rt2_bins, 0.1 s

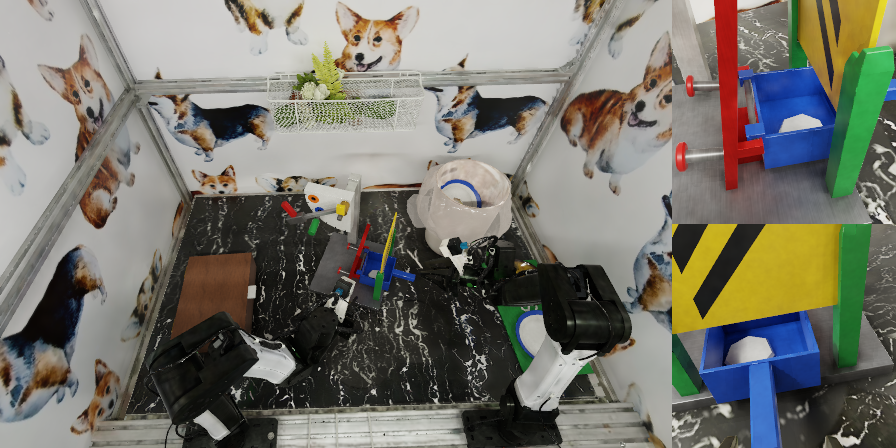R 363 -182 92, 42 86 -29, 88 -46 -11, 36. L 278 35 105, 81 -50 -32, -53 -85 -2, 28. Camera -128 69 894, 63 -1 -77, -3 -100 -1

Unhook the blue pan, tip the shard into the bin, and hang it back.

0 128 128 124 127 126 131 154 128 128 128 128 128 128 179
